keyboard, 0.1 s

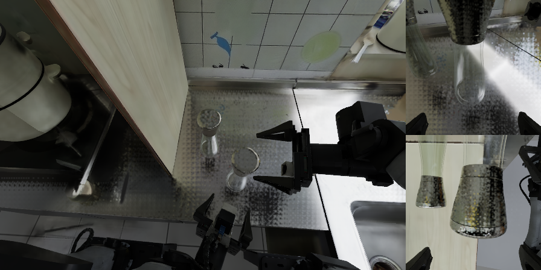R 111 348 153, -92 32 21, -19 10 -98, 93. L 50 483 73, 42 24 87, 90 -1 -43, 93. Camera 747, -3 86 51, 100 3 0

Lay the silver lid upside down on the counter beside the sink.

R> d1 f2 k1 e1 j1 L> f3 w1 i1 q1
